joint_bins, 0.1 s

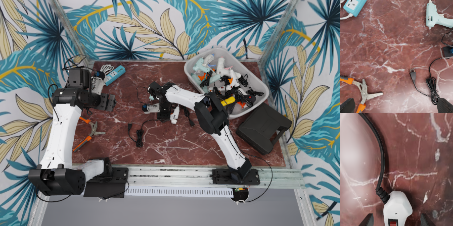R joints 47 134 108 -59 -4 -41, 313 48 20, -1 11 -99, 100 -3 -1, 54. L joints 3 64 72 -66 7 12, 268 292 250, 50 -10 -86, -20 -98 0, 91. Camera -167 -9 928, 49 2 -87, 2 -100 -2

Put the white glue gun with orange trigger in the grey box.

128 128 128 128 128 128 148 128 128 128 128 128 128 255
